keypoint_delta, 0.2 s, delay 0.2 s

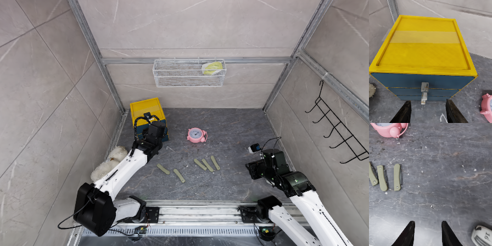R 323 707 324, -16 77 62, 97 0 26, 33. L -178 638 505, -27 47 84, 94 -6 34, 42. Camera 875, -1 76 65, 100 1 0

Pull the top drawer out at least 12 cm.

R500500500504500501496500499 L501514494499519491490509489
